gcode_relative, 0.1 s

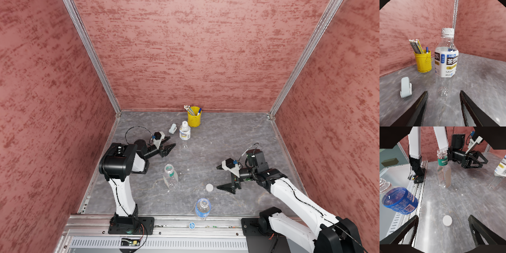R 174 -95 158, 5 90 -43, 99 -11 -11, 90. L 401 150 111, 58 -81 -6, -81 -58 5, 55. Camera -118 51 875, 64 -1 -77, 1 -100 2

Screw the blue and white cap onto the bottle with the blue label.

T1 G91 G1 X-11.5 Y-1.2 Z-6.0 A1.8 B-0.4 C1.5 S90.9
T2 G91 G1 X-0.1 Y1.8 Z-0.2 A0.0 B0.2 C0.2 S54.3
